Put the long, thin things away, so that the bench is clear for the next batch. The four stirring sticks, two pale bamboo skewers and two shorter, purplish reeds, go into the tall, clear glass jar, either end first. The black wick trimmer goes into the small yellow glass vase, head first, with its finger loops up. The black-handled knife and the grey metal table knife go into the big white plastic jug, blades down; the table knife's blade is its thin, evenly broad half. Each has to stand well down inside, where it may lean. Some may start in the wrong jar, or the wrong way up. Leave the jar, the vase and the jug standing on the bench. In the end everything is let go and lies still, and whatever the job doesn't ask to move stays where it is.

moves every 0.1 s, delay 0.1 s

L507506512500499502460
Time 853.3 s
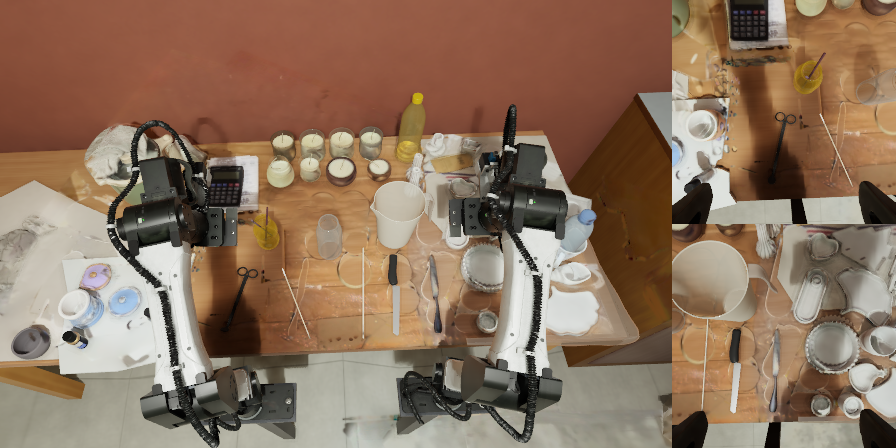C558 R563670351500588547600500500094 L429670351500587549600499501094

L514513523500499504460
L512513523500498503460
L511515528501496504477
L510515532503494505486
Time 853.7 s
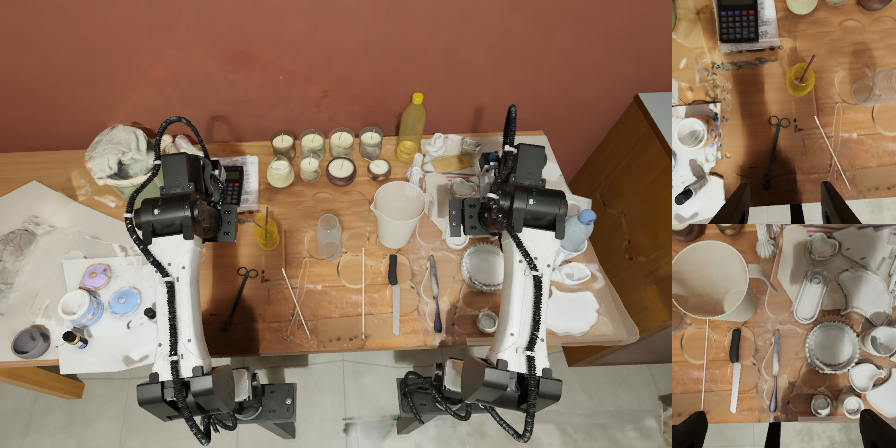C558 R563670351500588547600500500094 L435675357499588548600502500033

L516517537503494507500
L511514532503494506500
L509515533504493506500
L510516534504492506500
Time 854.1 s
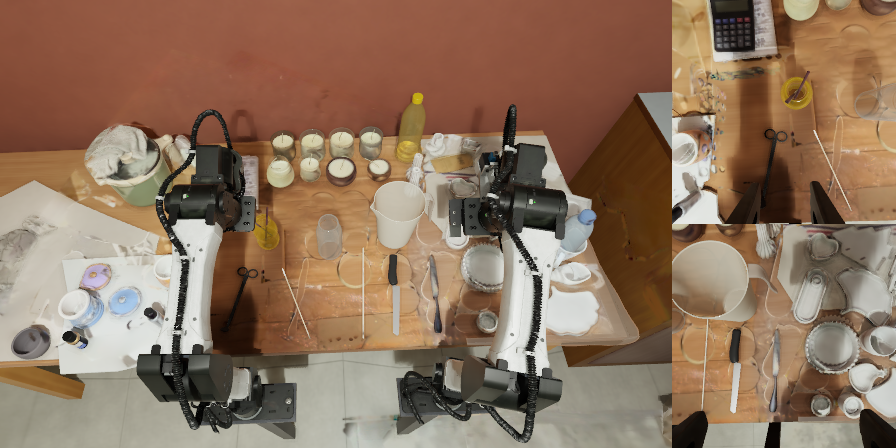C558 R563670351500588547600500500094 L440680366494588548600507501032

L515519537504493507500
L512516532503494506500
L509518531504494506500
L509518531505493506500
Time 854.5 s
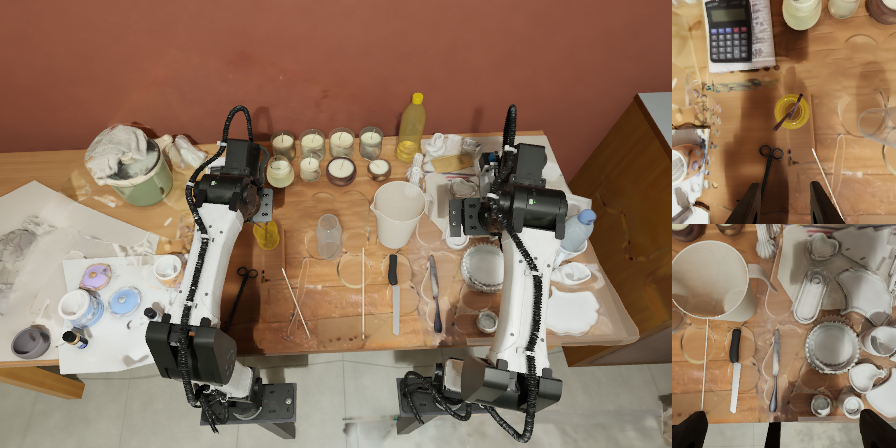C558 R563670351500588547600500500094 L445686374489587548599511503032

L512522533505494506500
L511521529504495505500
L504521524504495504500
L499518519504495503500
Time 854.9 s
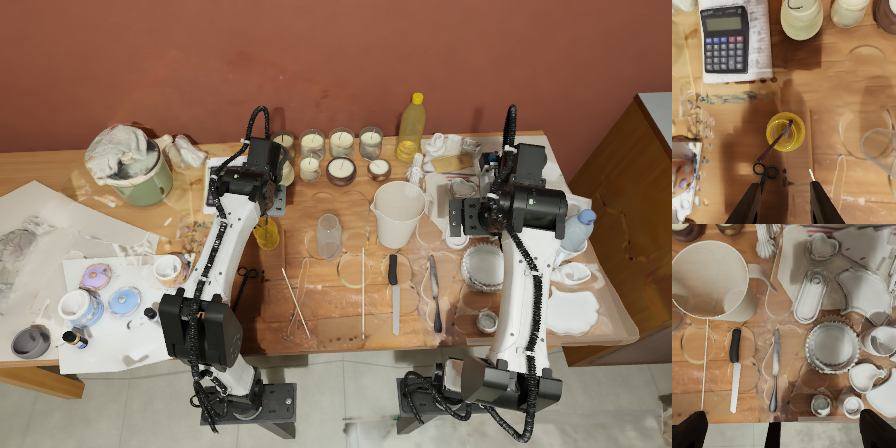C558 R563670351500588547600500500094 L449693382484586548599515505032

L498517516503496503500
L498516514503497503500
L499515512503497503500
L499513510502497503500
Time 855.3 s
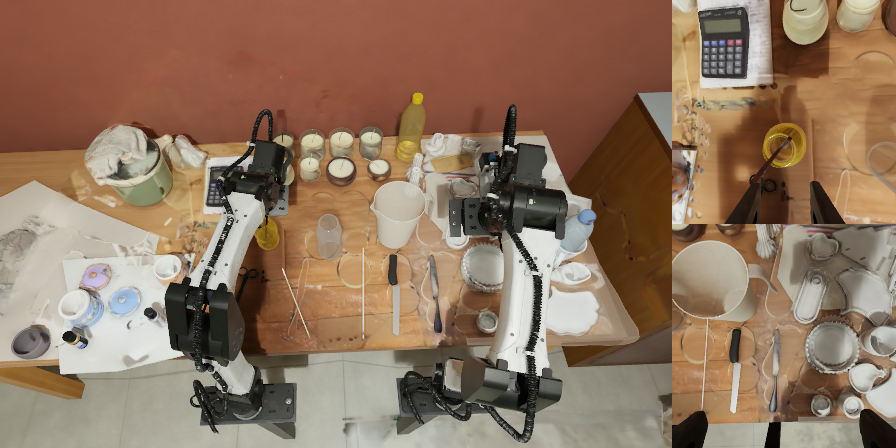C558 R563670351500588547600500500094 L448698384482585549598516507032

L499511510502498502500
L499510509502498502500
L499511508502498502500
L499511508501498502500
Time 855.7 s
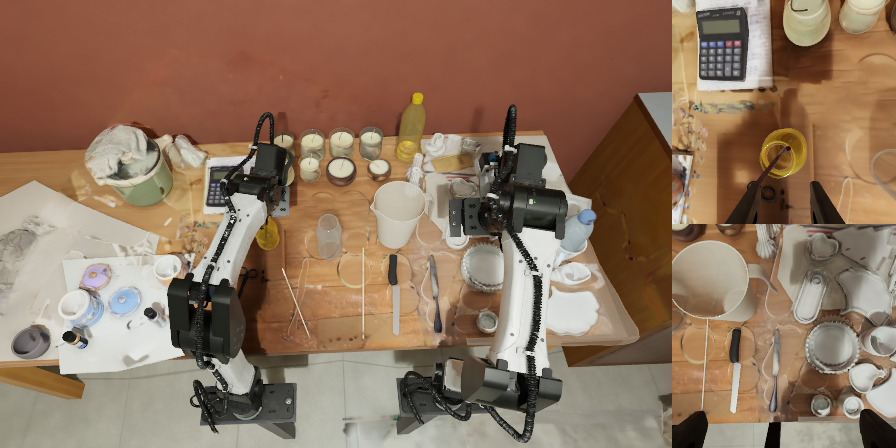C558 R563670351500588547600500500094 L448701386482585550598516508032

L499510507501498502500
L498507505501498502500
L498505504501498502500
L498503503501498502500
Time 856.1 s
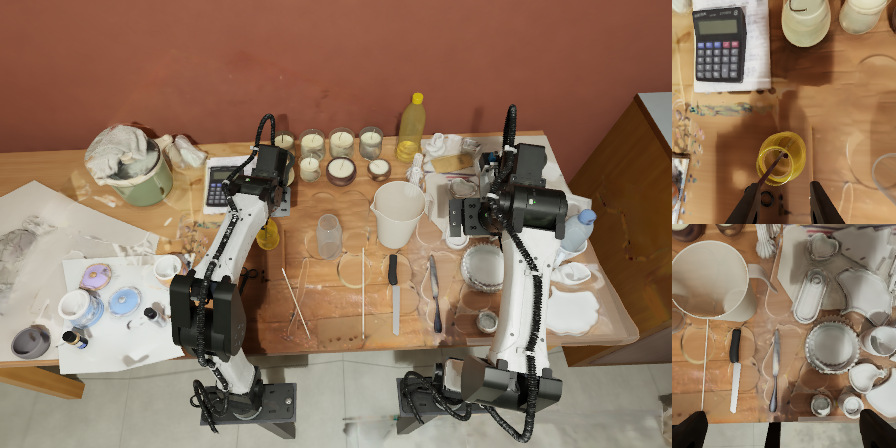C558 R563670351500588547600500500094 L449702387482585550598516508032

L498503503501498502500
L498503503501498502500
L498504502
L499503501
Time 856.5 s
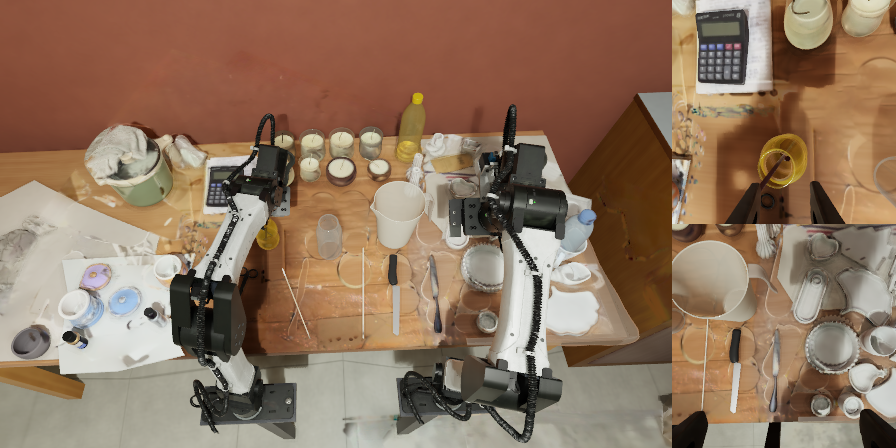C558 R563670351500588547600500500094 L448703388480584550598518509032

hold
hold
hold
hold
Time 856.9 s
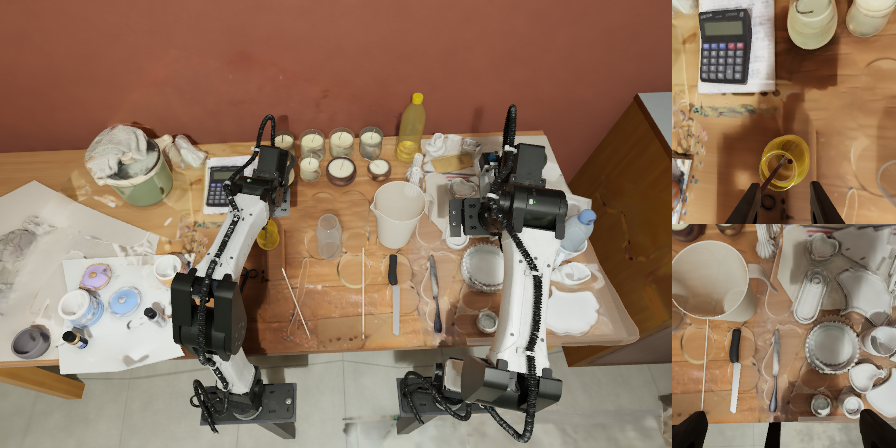C558 R563670351500588547600500500094 L448703388479584551598518510032

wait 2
L499509502500498501500
L498516504501497502500
L497520504501496502500
L497518505502495502500
L497511507503496502500
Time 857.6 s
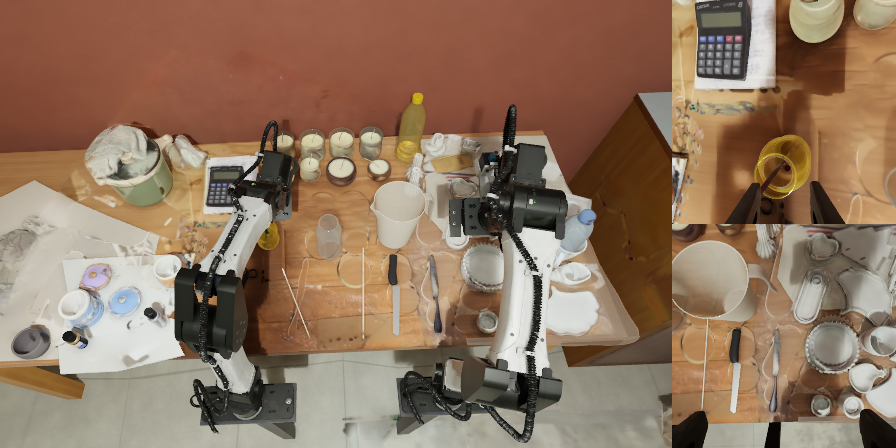C558 R563670351500588547600500500094 L447709388476584549597520513032

L498507507504496501500
L498506506503497501500
L498507504503497501500
L498507504502497501500
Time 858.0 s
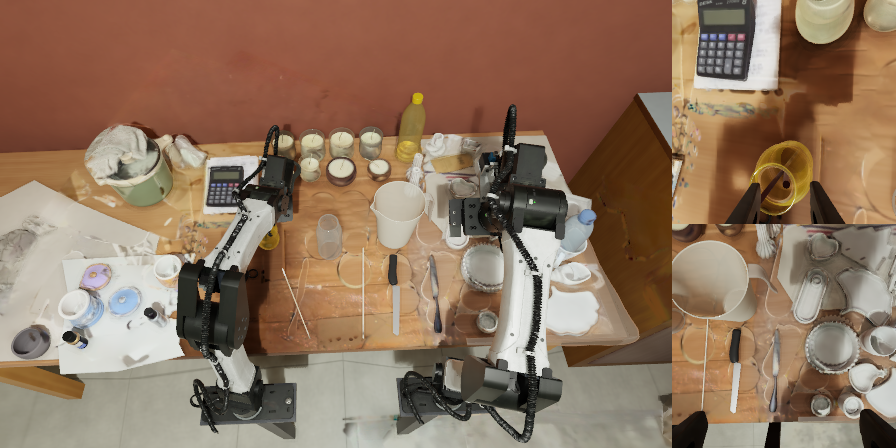C558 R563670351500588547600500500094 L447712389473582550596521516032

L498508503502497502500
L498505503
L498503502
L499500502
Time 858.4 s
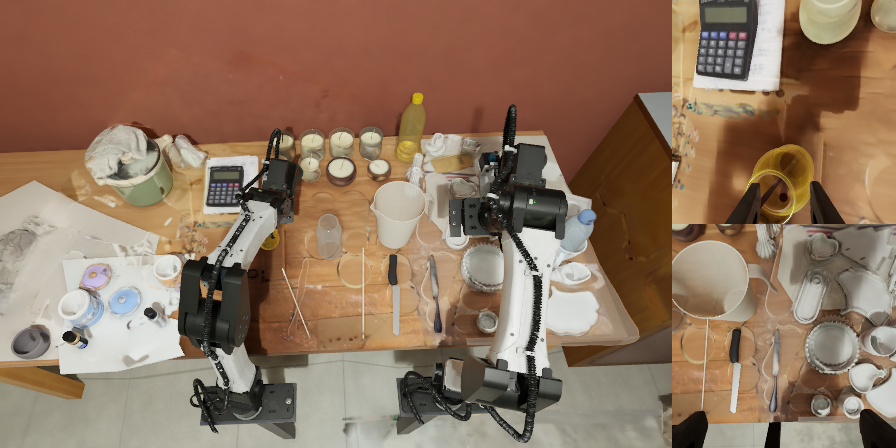C558 R563670351500588547600500500094 L447714390472581551596522518032

hold
hold
hold
L499500500500500500468
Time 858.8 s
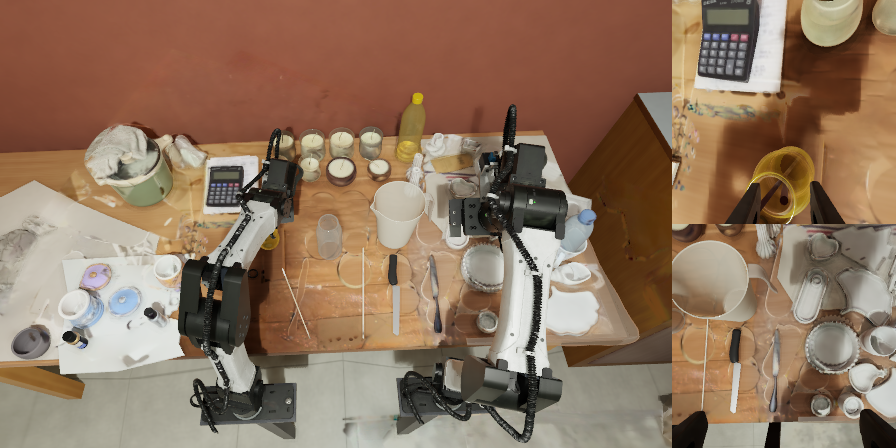C558 R563670351500588547600500500094 L446714390471581551596522519032

L499500500500500500468
L500500500500500500488
hold
hold
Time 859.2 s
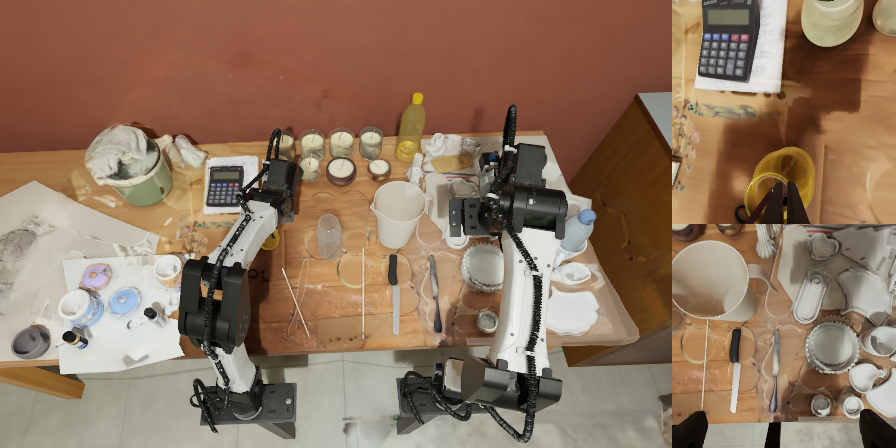C558 R563670351500588547600500500094 L446714390471581551596522519003

hold
L499494495497500500497
L499487491494500501497
L499477491494500501497
L501466494495500501497
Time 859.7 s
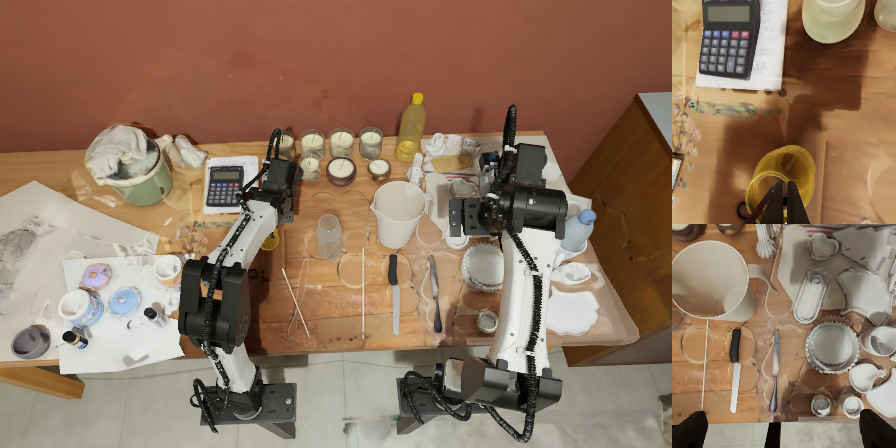C558 R563670351500588547600500500094 L446712389471582549596523519003

L501463496496500501497
L501464495496500501497
L501466493495500501497
L500467492494500501497
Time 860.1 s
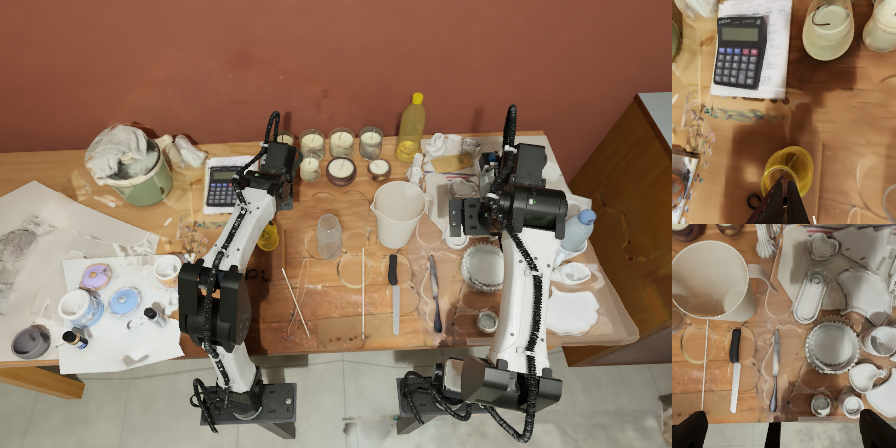C558 R563670351500588547600500500094 L447699391471582550596523519003

L500466492494500501497
L500467492494500501497
L499468490494500501497
L498469489494499501497
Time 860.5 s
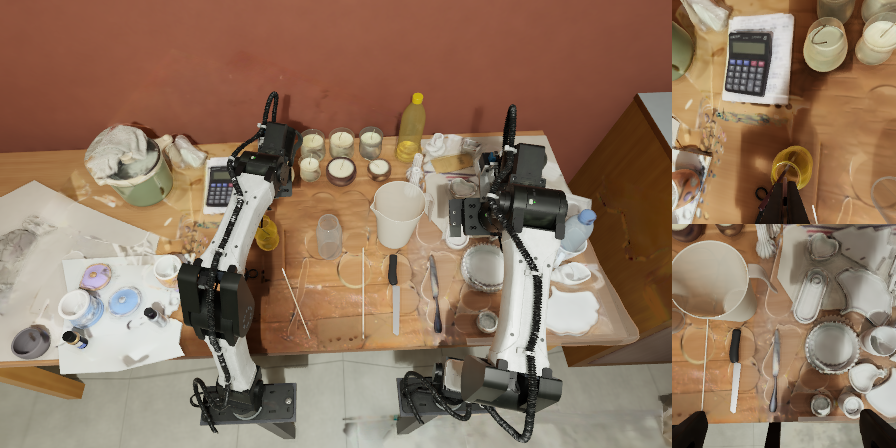C558 R563670351500588547600500500094 L448689393471582550596523519003

L506466489495500500497
L514463490496502498497
L524469488498505497497
L529478485498506495497
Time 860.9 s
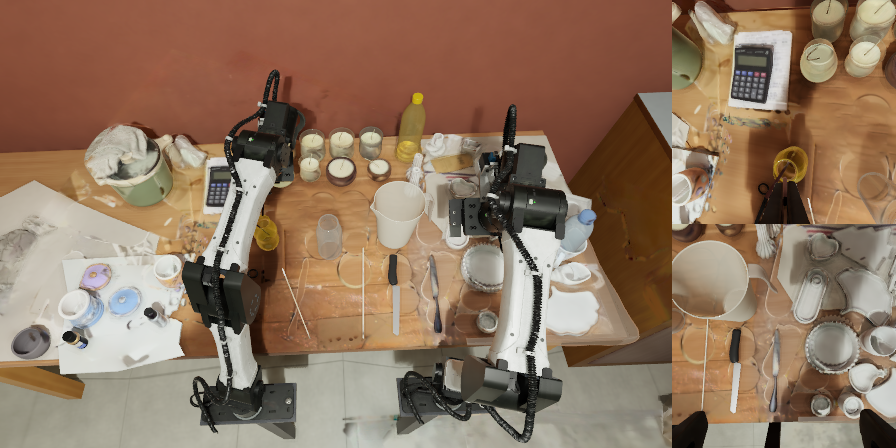C558 R563670351500588547600500500094 L452677394473581552596521518003

L532486482498507494497
L535485486499508493497
L539484486500510491497
L543482485501511490497
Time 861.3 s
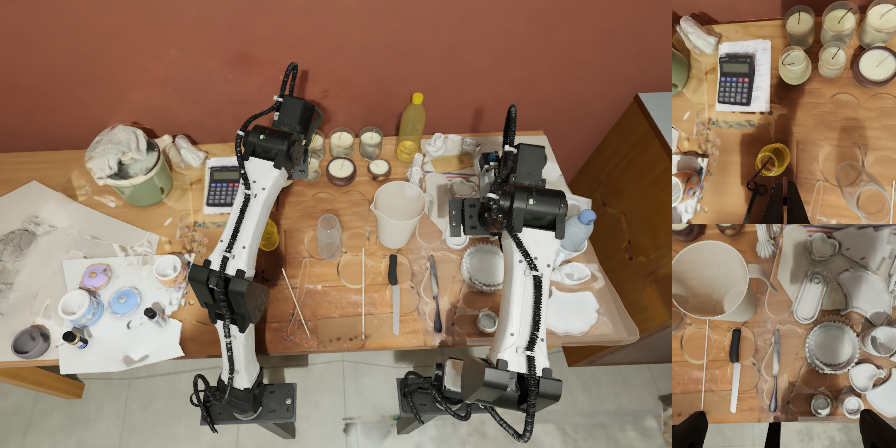C558 R563670351500588547600500500094 L463672392480580556598517511003

L543484482500512490497
L535486484500510491497
L530486484500509491497
L525487485500508492497
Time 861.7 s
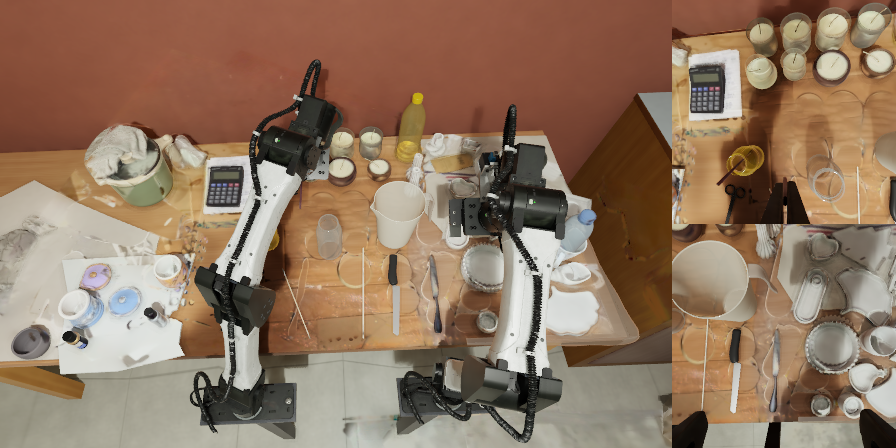C558 R563670351500588547600500500094 L475670390492581559599510500003

L523485486500507492497
L521483486501507492497
L518483487501506492497
L515488488500506494497
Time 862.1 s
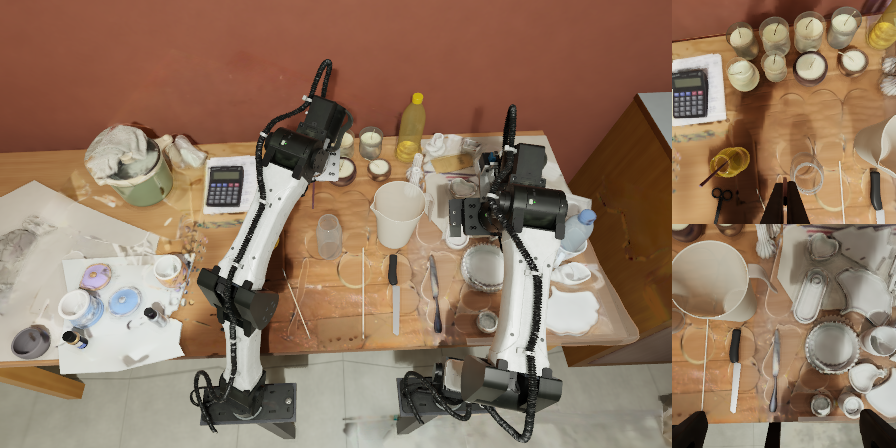C558 R563670351500588547600500500094 L481668388498580560600506495003

L513488489500505494497
L512486489501505494497
L512486489501505494497
L512485489501505494497
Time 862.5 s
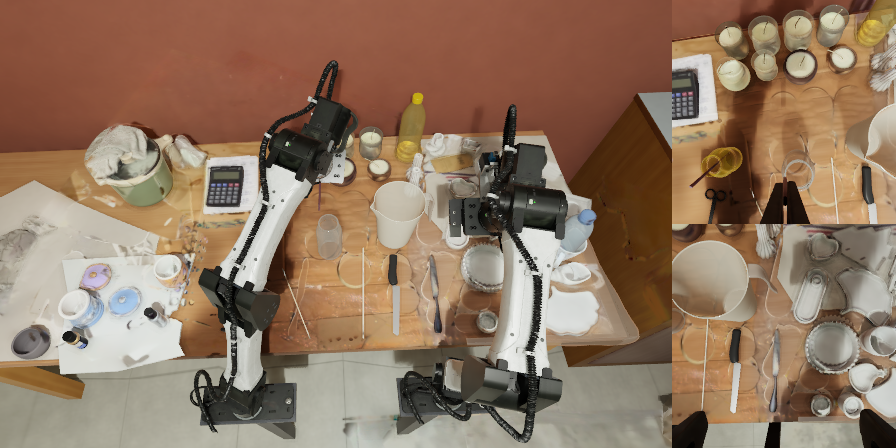C558 R563670351500588547600500500094 L483668388500580560600505493003

L511485490501504494497
L508484491501504494497
L505487492501503495497
L504490492500503496497
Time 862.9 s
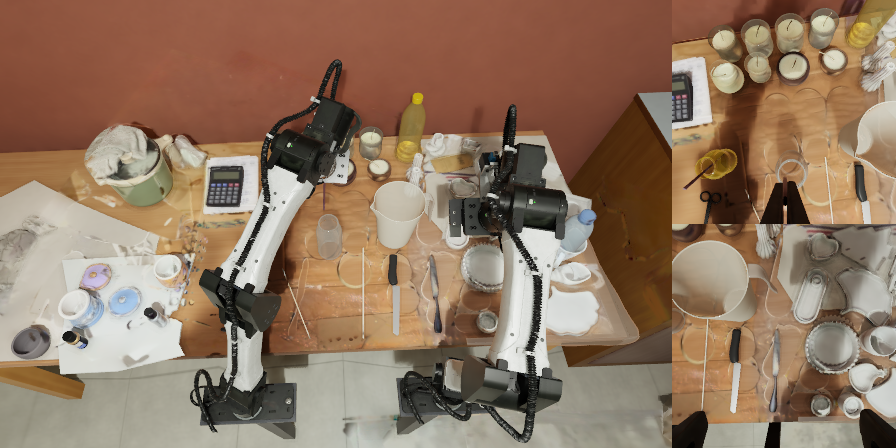C558 R563670351500588547600500500094 L485667387503579561600503491003

L503491492500502496497
L503491492500502496497
L502491493500502497497
L501490493501502497497
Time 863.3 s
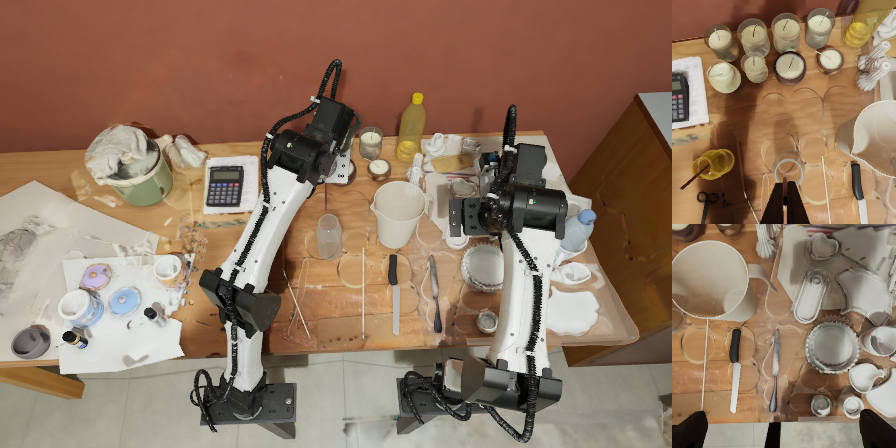C558 R563670351500588547600500500094 L486666387505580560599501490003

L500491494
L499494495
L498495496
L498497498
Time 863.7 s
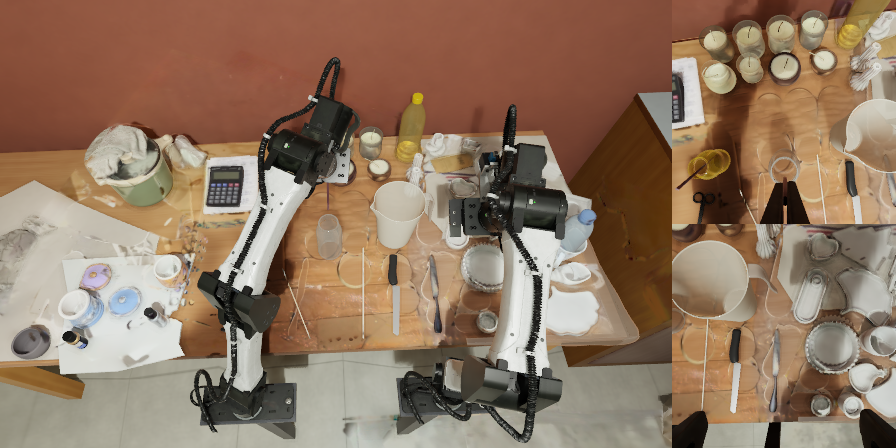C558 R563670351500588547600500500094 L486664386507579561599499489003

hold
L499504501
L500504501
L500504501
L500504501
L500503501
L500503501
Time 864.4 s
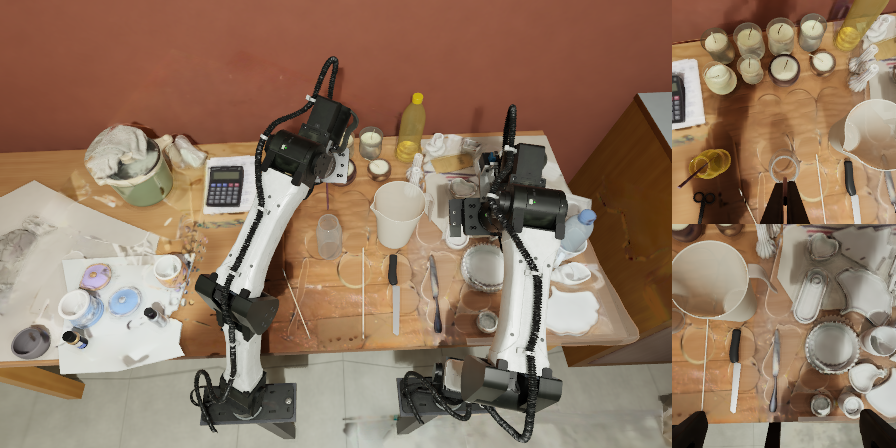C558 R563670351500588547600500500094 L486664385507579561599499489003

hold
hold
L503509507504500499497
L507518513507500497497
L507527512508500497497
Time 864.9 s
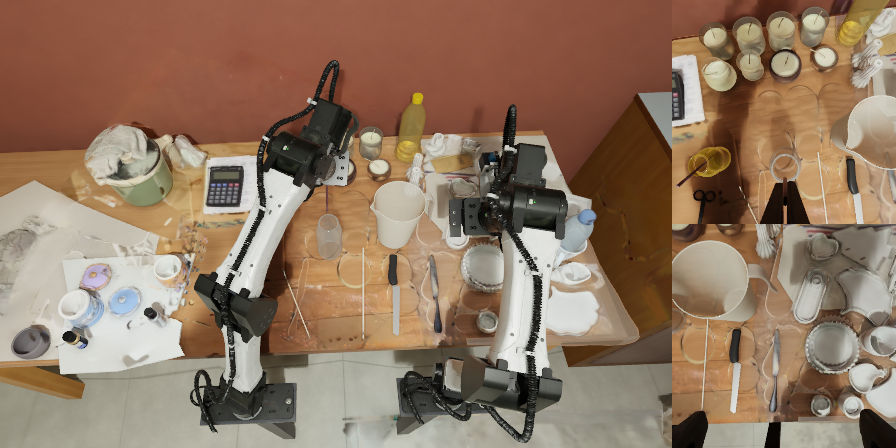C558 R563670351500588547600500500094 L486673384506582557599501489003

L507522512510500496497
L507508512511500495497
L506508511510500495497
L506513510510500496497
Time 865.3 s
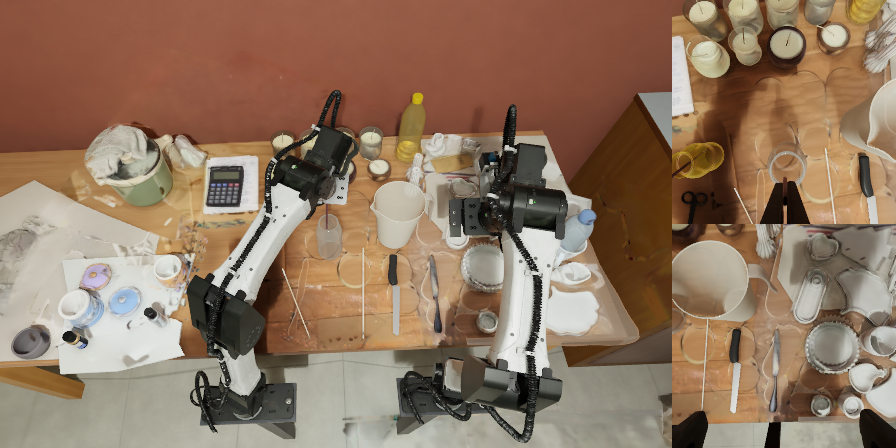C558 R563670351500588547600500500094 L486684384506581559599500489003

L504511507508500497497
L505515507507500497497
L505517509508500497497
L504523506507499497497
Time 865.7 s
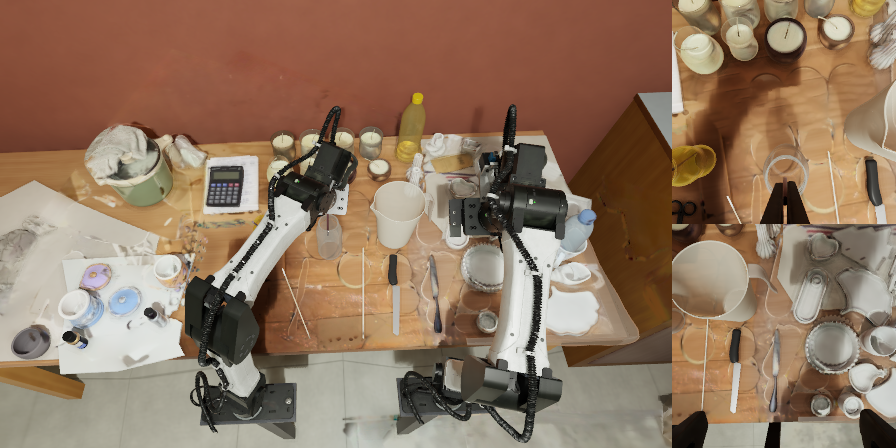C558 R563670351500588547600500500094 L486693383506581558599500489003

L505512508507499497497
L505507508508499497497
L504504508508499497497
L502508505506499498497
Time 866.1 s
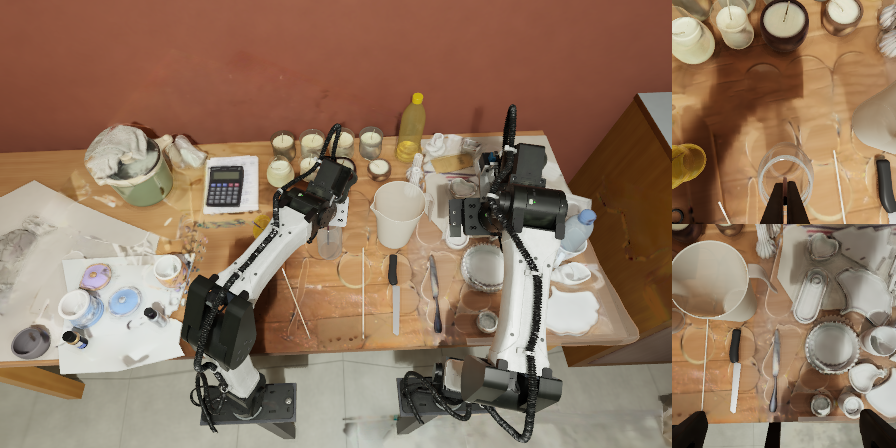C558 R563670351500588547600500500094 L486703382507581558599500488003

L502503506505499498497
L502500507506499498497
L502499507506499498497
L501501505505499499497
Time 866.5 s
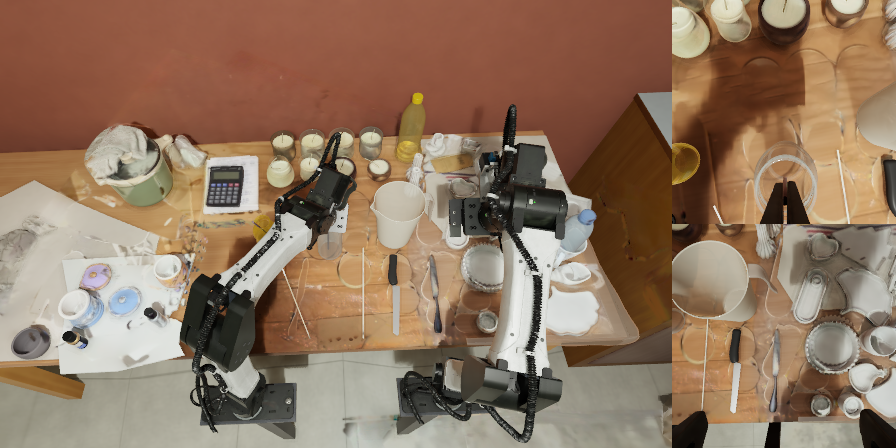C558 R563670351500588547600500500094 L486706382507581558599500488003

L501500505505499499497
L501499505505499499497
L501499505505499499497
L501498505505499499497
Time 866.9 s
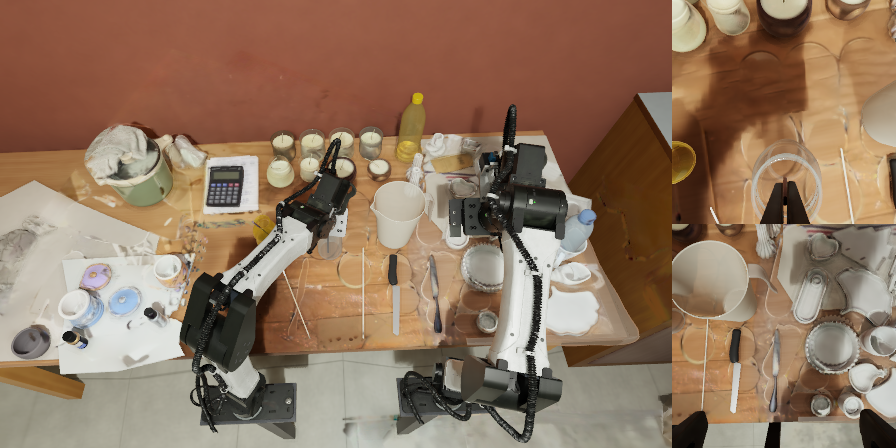C558 R563670351500588547600500500094 L486710381507581558599501488003

L501497506505499499497
L502494506505499499497
L502492506505499499497
L501492506505499499497
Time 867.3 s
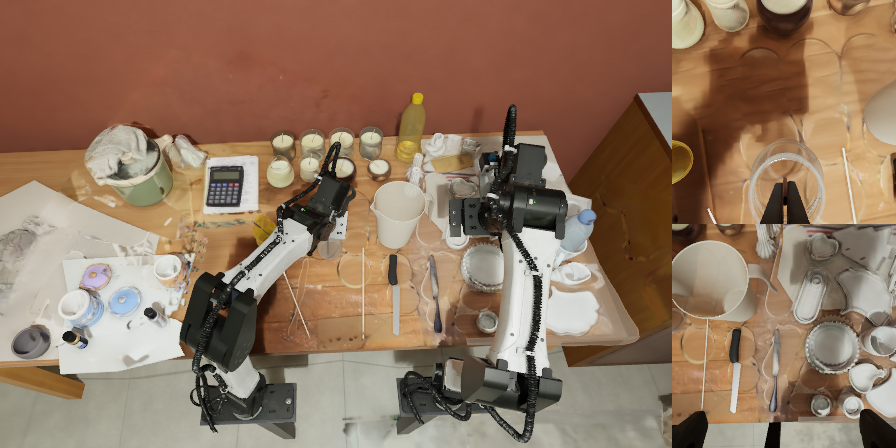C558 R563670351500588547600500500094 L486711381507581558599501488003

L501492506504499499497
L501492506504499499497
L500492505504499499497
L500493504503499499497
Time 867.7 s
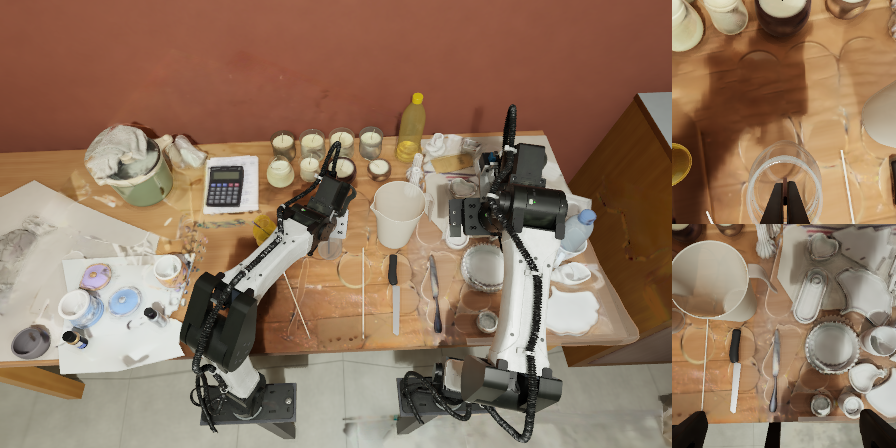C558 R563670351500588547600500500094 L486710382507580559599500488003

L499495503
L499498502
hold
hold
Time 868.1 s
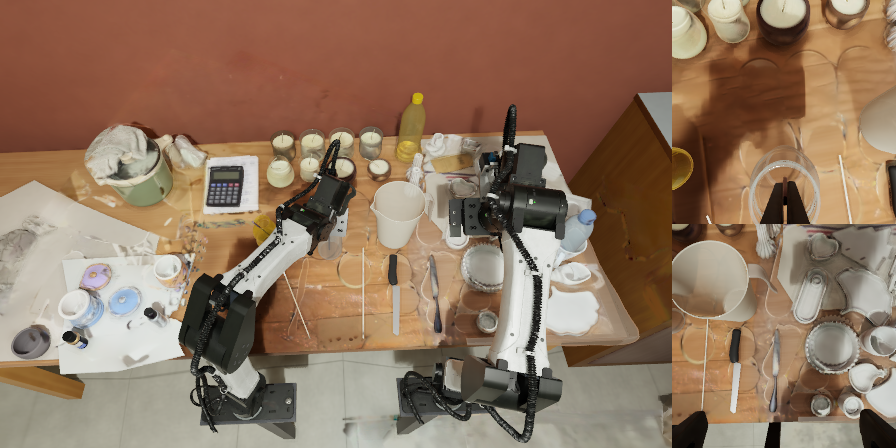C558 R563670351500588547600500500094 L486709382507579561599500488003

hold
L499501500500499500529
L500500500500499500529
L500500500500499500520
hold
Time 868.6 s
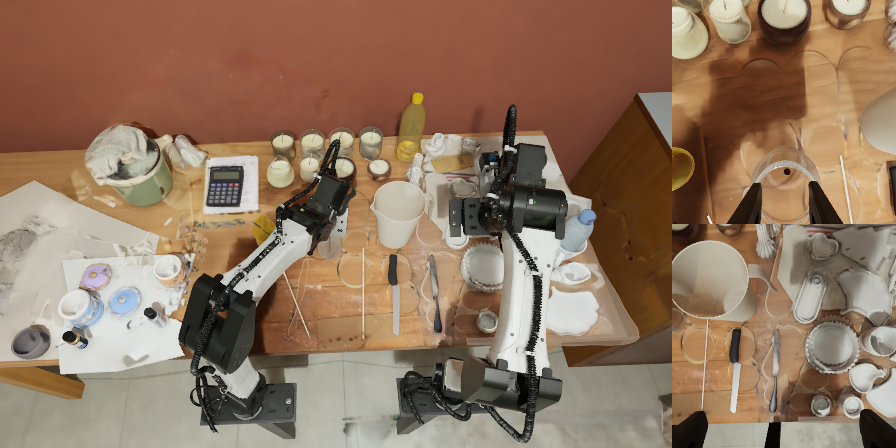C558 R563670351500588547600500500094 L486708382507579561599500488031

hold
hold
L500492496
L500483493
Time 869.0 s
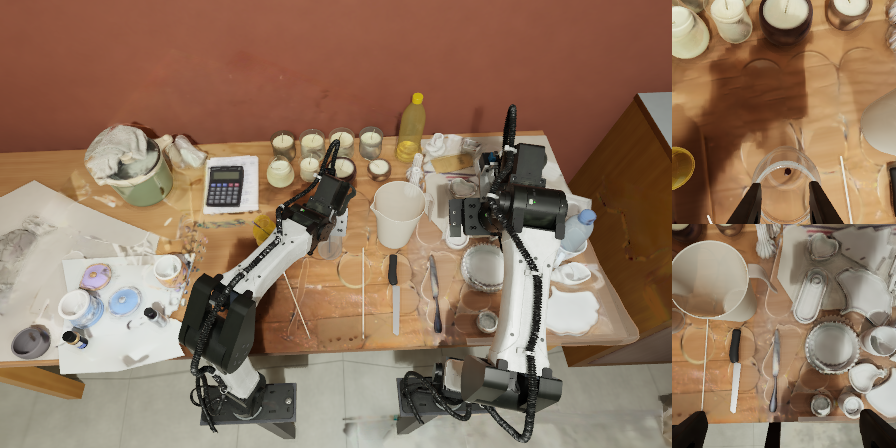C558 R563670351500588547600500500094 L486708382507579561599500489031

L489467483503500500500
L479451474505500499500
L466457473509499499500
L456476475509498500500
